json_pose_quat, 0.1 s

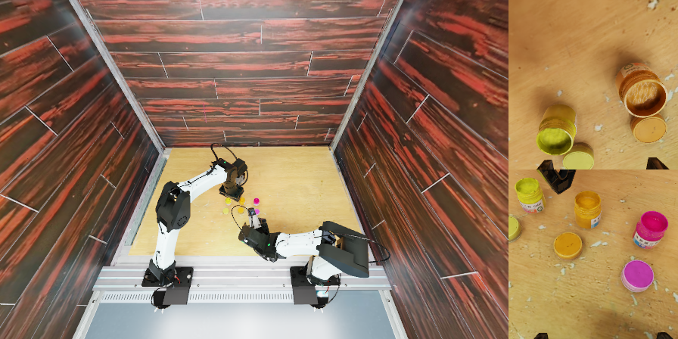R 212 -48 71, 78 23 -59, 32 -95 5, 62. L 341 52 74, 2 -2 -100, -46 -89 1, 56. Camera -112 -56 884, 62 0 -79, 0 -100 0
{"right": {"position": [0.212, -0.048, 0.071], "rotation": [0.050, -0.877, -0.156, -0.451], "gripper": 0.062}, "left": {"position": [0.341, 0.052, 0.074], "rotation": [0.007, 0.972, -0.236, 0.012], "gripper": 0.056}}

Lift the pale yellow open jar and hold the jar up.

{"right": {"position": [0.212, -0.014, 0.085], "rotation": [0.070, -0.825, -0.148, -0.541]}, "left": {"position": [0.340, 0.070, 0.090], "rotation": [0.023, 0.948, -0.312, 0.058]}}
